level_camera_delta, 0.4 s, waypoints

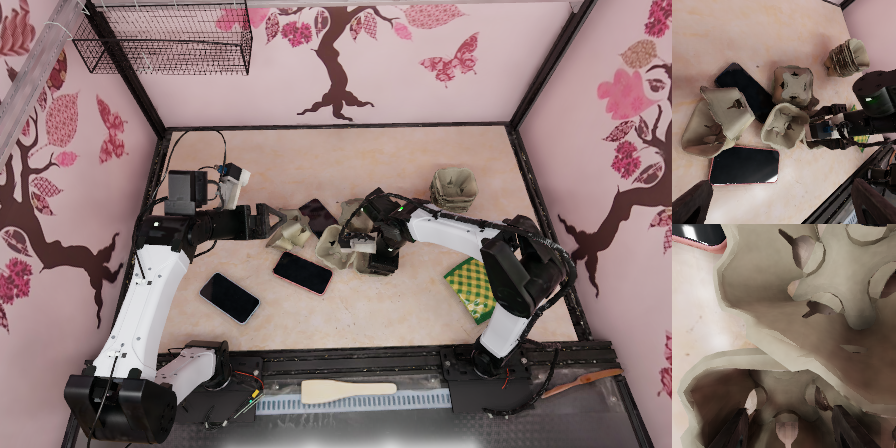R 106 880 387, -20 98 2, 13 1 99, 54. L -148 679 390, 62 64 45, 78 -56 -28, 92. Camera 917, 0 87 49, 100 0 0

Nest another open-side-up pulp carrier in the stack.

R512464492501500500510 L500499500500499500501
